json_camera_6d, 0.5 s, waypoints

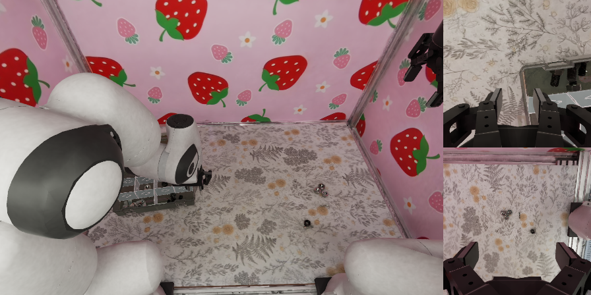R 437 -125 544, 3 64 76, 3 76 -65, 85. L -97 139 885, 3 64 77, -100 1 2, 36. Camera 866, -2 -64 -77
{"right": {"position": [0.437, -0.125, 0.544], "rotation": [0.999, -0.043, 0.000, 0.033, 0.763, -0.645], "gripper": 0.085}, "left": {"position": [-0.097, 0.139, 0.885], "rotation": [-0.004, 0.771, -0.637, -1.000, 0.014, 0.023], "gripper": 0.036}}

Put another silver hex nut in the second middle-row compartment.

{"right": {"position": [0.437, -0.125, 0.543], "rotation": [0.999, -0.043, 0.000, 0.033, 0.764, -0.644], "gripper": 0.085}, "left": {"position": [0.100, 0.121, 0.895], "rotation": [-0.119, 0.760, -0.639, -0.993, -0.077, 0.094], "gripper": 0.036}}
